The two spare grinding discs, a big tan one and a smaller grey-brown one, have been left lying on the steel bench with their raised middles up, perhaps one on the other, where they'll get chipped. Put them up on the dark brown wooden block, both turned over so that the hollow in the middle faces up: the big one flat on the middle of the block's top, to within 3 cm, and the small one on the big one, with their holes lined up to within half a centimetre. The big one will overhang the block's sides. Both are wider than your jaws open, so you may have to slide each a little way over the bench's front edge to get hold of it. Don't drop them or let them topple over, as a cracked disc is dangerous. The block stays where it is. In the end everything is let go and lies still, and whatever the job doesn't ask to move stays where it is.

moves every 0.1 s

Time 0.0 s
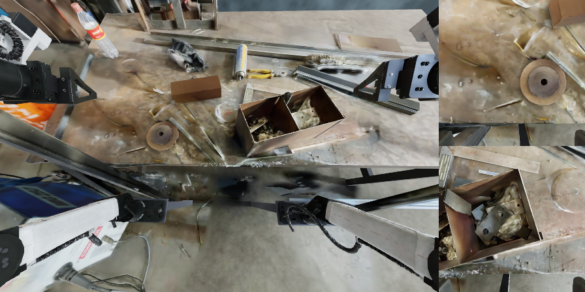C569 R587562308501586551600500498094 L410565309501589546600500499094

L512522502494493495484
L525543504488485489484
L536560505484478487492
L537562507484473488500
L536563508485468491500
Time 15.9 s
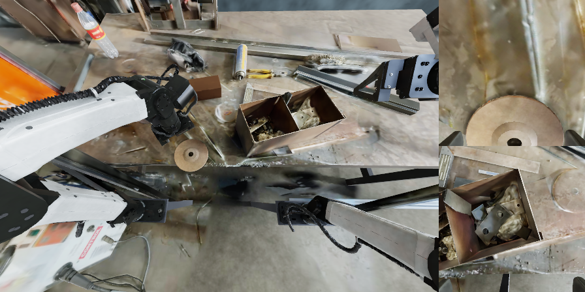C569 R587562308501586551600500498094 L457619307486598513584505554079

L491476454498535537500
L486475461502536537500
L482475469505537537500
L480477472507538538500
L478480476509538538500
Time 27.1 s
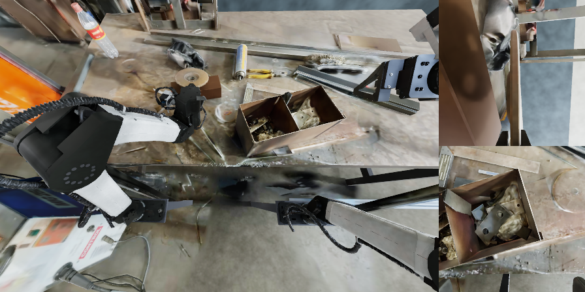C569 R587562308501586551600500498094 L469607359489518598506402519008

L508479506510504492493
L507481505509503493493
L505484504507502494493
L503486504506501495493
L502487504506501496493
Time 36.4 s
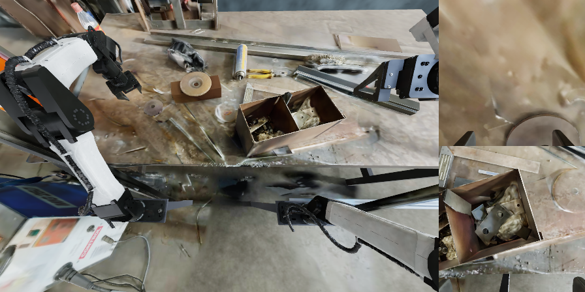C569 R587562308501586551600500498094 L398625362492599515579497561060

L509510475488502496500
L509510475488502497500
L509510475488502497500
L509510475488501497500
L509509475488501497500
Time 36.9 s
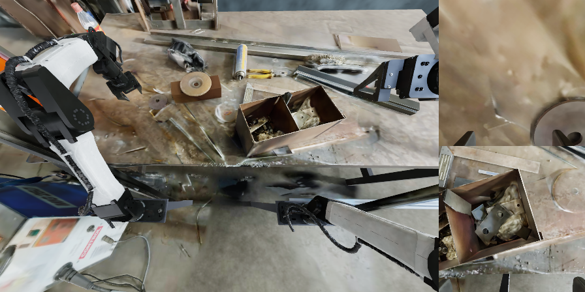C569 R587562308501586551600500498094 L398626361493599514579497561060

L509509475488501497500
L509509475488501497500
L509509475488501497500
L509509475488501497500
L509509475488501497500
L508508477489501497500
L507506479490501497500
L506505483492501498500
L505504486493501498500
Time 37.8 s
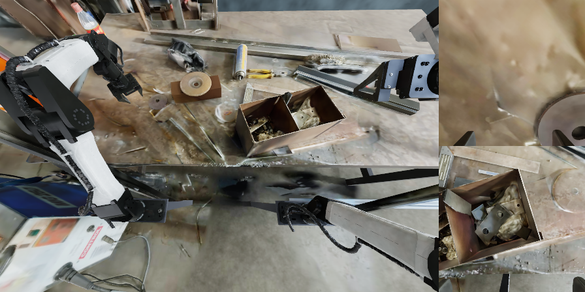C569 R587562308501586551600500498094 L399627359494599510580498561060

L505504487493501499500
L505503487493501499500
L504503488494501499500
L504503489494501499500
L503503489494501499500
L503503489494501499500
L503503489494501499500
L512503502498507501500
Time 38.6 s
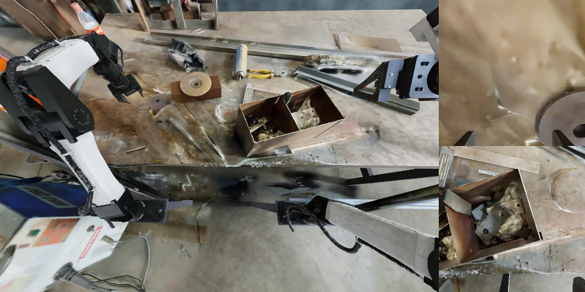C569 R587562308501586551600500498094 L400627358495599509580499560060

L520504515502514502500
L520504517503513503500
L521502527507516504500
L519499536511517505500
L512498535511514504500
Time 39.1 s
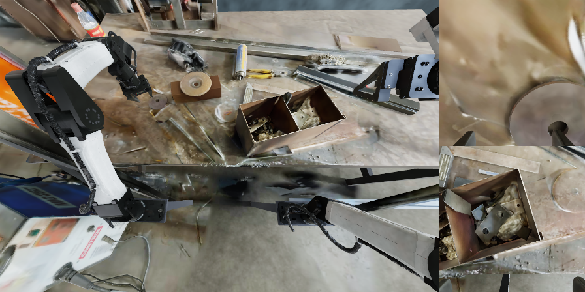C569 R587562308501586551600500498094 L408630362495599511589500546060

L515498539512515505500
L517498542513517505500
L513498537512514505500
L512502534512514505500
L511505533512513505500
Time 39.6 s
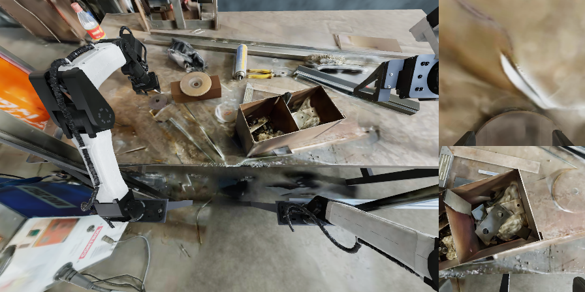C569 R587562308501586551600500498094 L416633373495597522596498527060

L506512528510509504500
L503519521507506503500
L500520514505503503500
L498520508504501502500
L498516506504500502500
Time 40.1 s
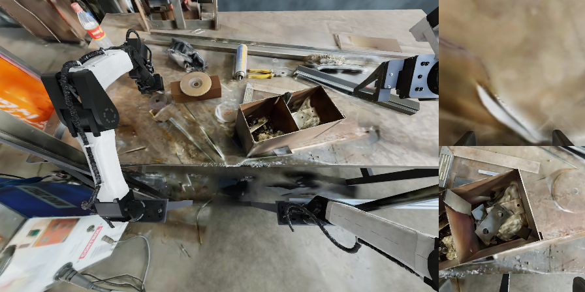C569 R587562308501586551600500498094 L417637378495596529598499520060

L498514503
L498514499
L499515496
L499515493
L499515491
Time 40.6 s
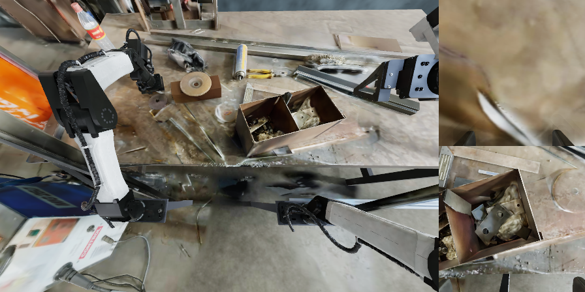C569 R587562308501586551600500498094 L417637379494594533598500520060

L500515487496500500500
L501516483495500500500
L502517478494499500500
L502517473493499500500
L504517466492497500500
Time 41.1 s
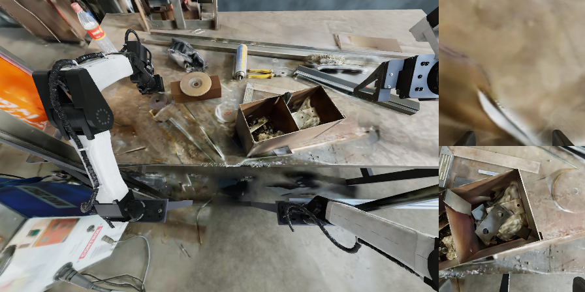C569 R587562308501586551600500498094 L417637379493593537598499520060

L505518459490495500500
L506519453488492499500
L505519451488491498500
L506519449488489498500
L506518446487489498500
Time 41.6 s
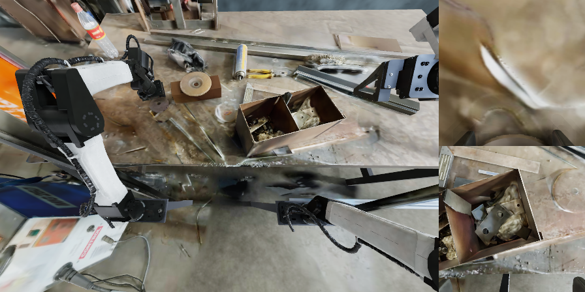C569 R587562308501586551600500498094 L419637370491593537597499525060

L508520445486489497500
L509519443486489497500
L510517440485489497500
L513517432485487497500
L514516436484488497500
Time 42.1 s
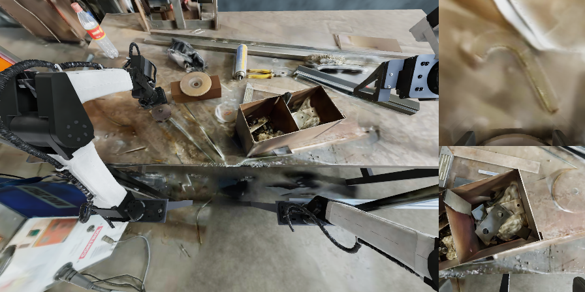C569 R587562308501586551600500498094 L423637358490593534594498533060

L512516440485489497500
L512515440485489497500
L513515438485489497500
L514515438485490497500
L515516439485490497500
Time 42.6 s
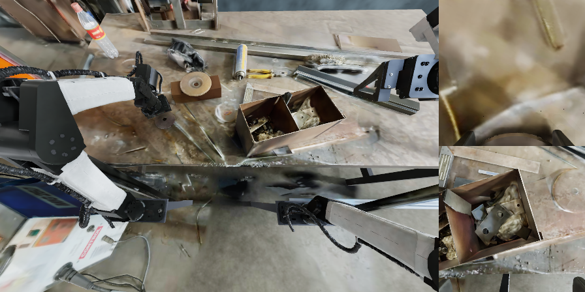C569 R587562308501586551600500498094 L428637346488594531591498542060

L515514439485491497500
L516512439484491496500
L516511438484491496500
L517511438484491496500
L517512437484492496500
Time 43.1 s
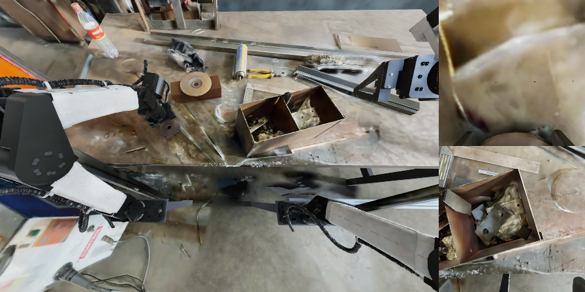C569 R587562308501586551600500498094 L435637335488595527588497548060

L518514438484492496500
L517512439484492496500
L517511439484492496500
L518513437484492496500
L518512437484492496500
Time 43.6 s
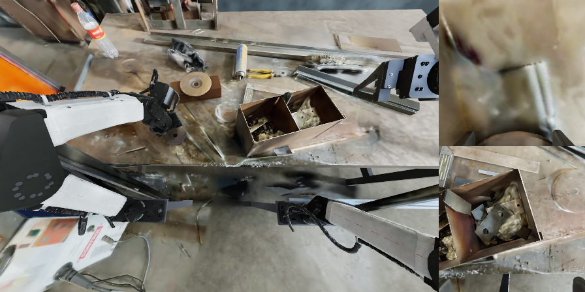C569 R587562308501586551600500498094 L442637324490596525585496552060

L518512438484492497500
L517511439483492497500
L517511439483492497500
L517510439483493497500
L517510439484493497500
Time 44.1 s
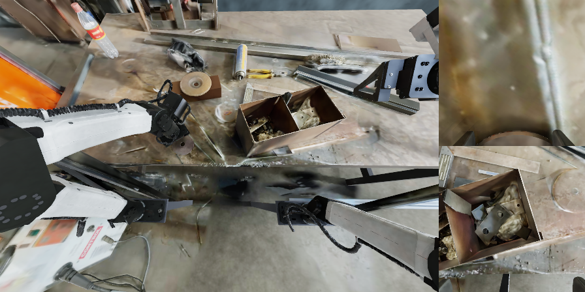C569 R587562308501586551600500498094 L451637313491597522583495555060

L516509440484492497500
L508506450485493497500
L507505453485493498500
L505504456486493498500
L506504455487494499500
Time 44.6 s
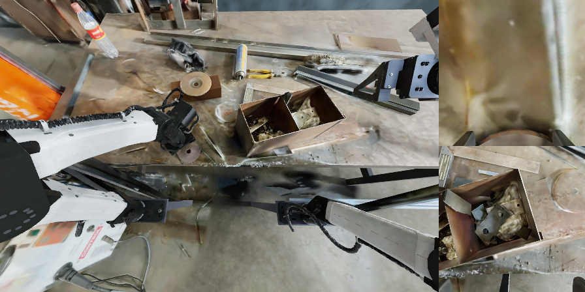C569 R587562308501586551600500498094 L458637305494598518580494559060

L503501459488496500500
L500502462488497500500
L498502465488497501500
L498502466489498502500
L498502466489498502500
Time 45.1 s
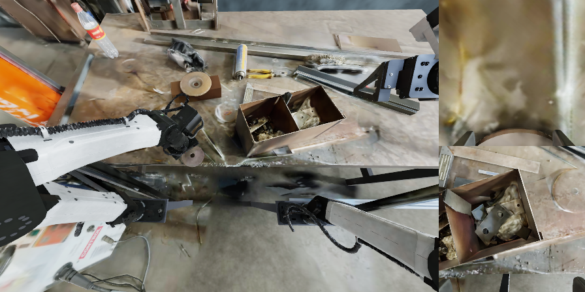C569 R587562308501586551600500498094 L462637301496599515579494561060

L498501467490498502500
L497501467489498502500
L497502468490499502500
L495502471490499502500
L493501473490499502500
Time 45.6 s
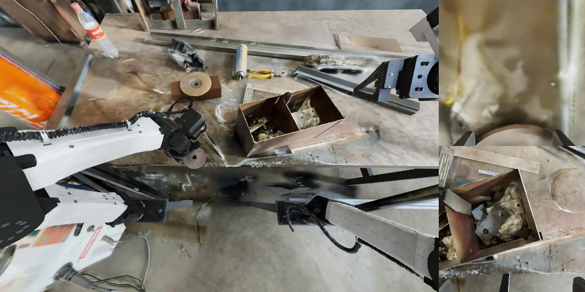C569 R587562308501586551600500498094 L464637298496599514578494562061

L492501475490500502500
L492500475491500502500
L500500500500500500500
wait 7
L497494503
L493489508
L491477511
L489465514
L490449511501502502500
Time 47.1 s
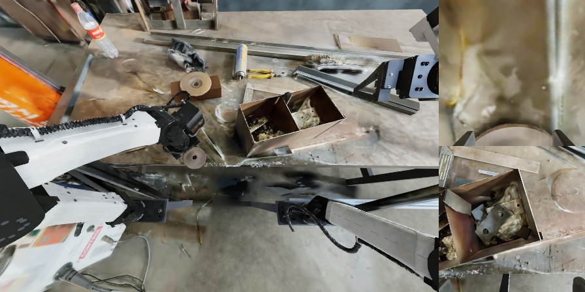C569 R587562308501586551600500498094 L463633301497599512578494562061

L489438506501504504500
L489442491501513512500
L487451480501520519500
L483466470502528529500
L481472468504532533500
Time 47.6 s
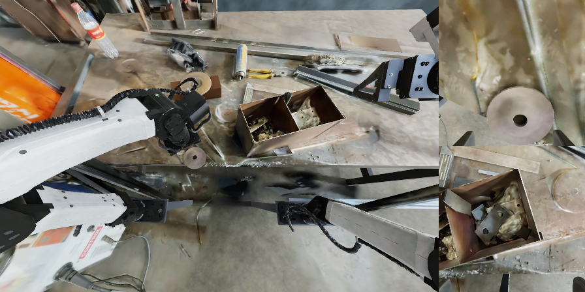C569 R587562308501586551600500498094 L465618296487598514590506544061

L479474474507534535500
L478473481510535535500
L478474487512535535500
L478476490513536535500
L478480492514536535500
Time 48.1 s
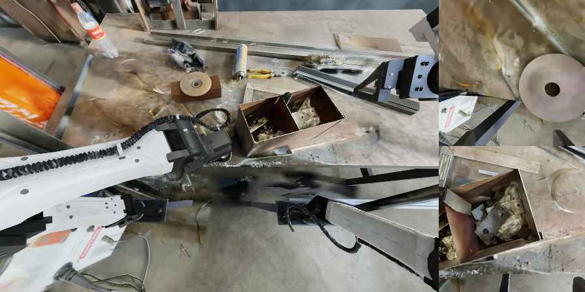C569 R587562308501586551600500498094 L465614285465587533593537501061

L478484494515537536500
L483485497517537535500
L488486499518538533500
L493488501519538532500
L498490501520539532500
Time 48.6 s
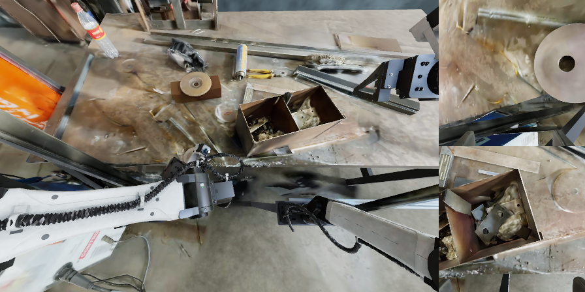C569 R587562308501586551600500498094 L462615278460567563565569468061

L504492501522539530500
L510493500523540528500
L517495498524540525500
L522496496524540522500
L524502496522536518500
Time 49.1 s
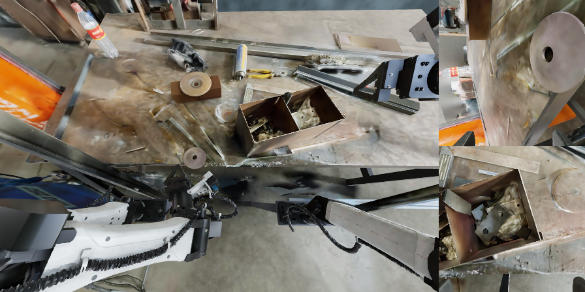C569 R587562308501586551600500498094 L464619273480540589516591463061

L523506496520532514500
L519517500516522507500
L516525503512515502500
L514528508508509498500
L513527510506507496500
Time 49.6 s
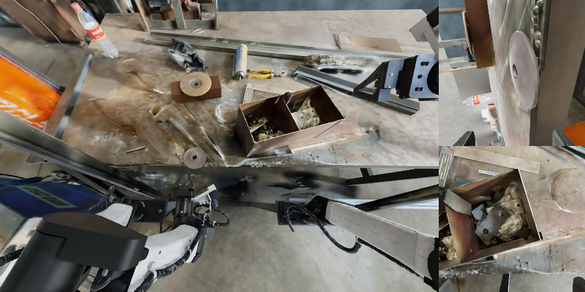C569 R587562308501586551600500498094 L467631273495529596497596471061

L512516517505505496500
L511507523506504496500
L511499527506504497500
L513493528506505496500
L517487520507505494500
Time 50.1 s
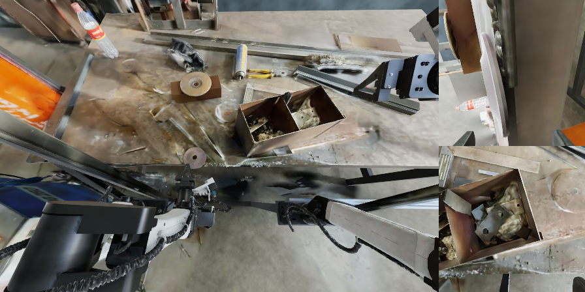C569 R587562308501586551600500498094 L465639281495531595495595469061

L520483512508505494500
L519483506508504495500
L511483505508502496500
L507482505508501496500
L505482505508500495500
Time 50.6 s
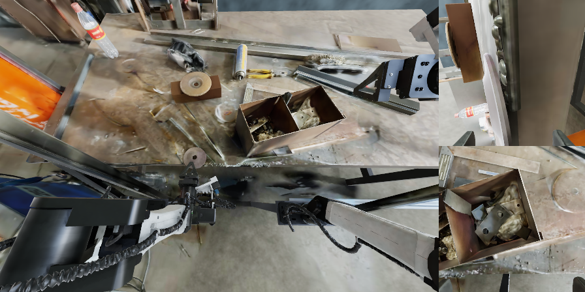C569 R587562308501586551600500498094 L469639282499531595495595469061

L504482505508500495500
L503482505508500495500
L503482504508500495500
L503482504508500495500
L503482505508500495500
L503482505508499495500
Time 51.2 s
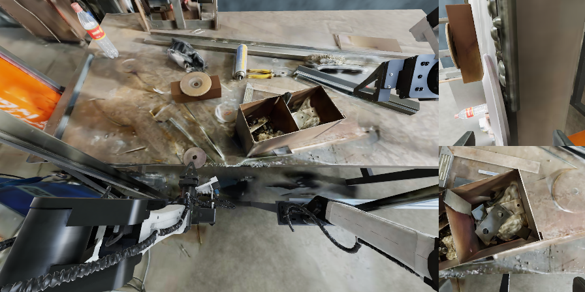C569 R587562308501586551600500498094 L469639282499531595495595469061

L503481505508499495500
L504481505508500495500
L504481505508500495500
L504481505508499495500
L503481505508499495500
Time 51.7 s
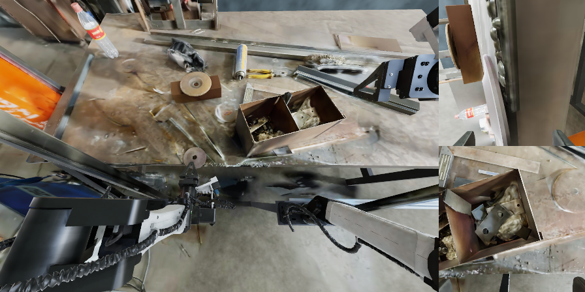C569 R587562308501586551600500498094 L469639282499531595495595469061

L503481505508499495500
L503482504508499495500
L503481504508499495500
L503481505508499495500
L503481505508499496500
L503481505508499496500
L503481505508499496500
L503481505508499496500
L504476506508500496460
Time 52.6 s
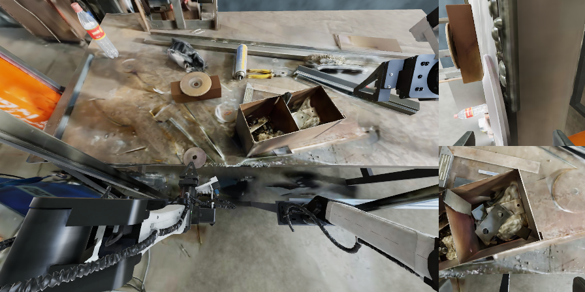C569 R587562308501586551600500498094 L469639282499531595496595469051

L505471507508500496460
L505470506507500497460
L502474507507499499479
L499478507506499501492
L499484506504499501493
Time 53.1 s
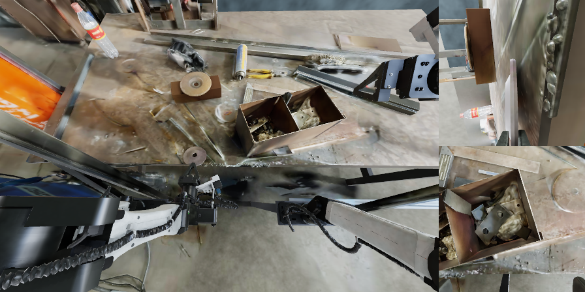C569 R587562308501586551600500498094 L471632283501527596500596473007

L499486505503499501494
L499486504503499501494
L499479504
L499473504
L499459503503499500494
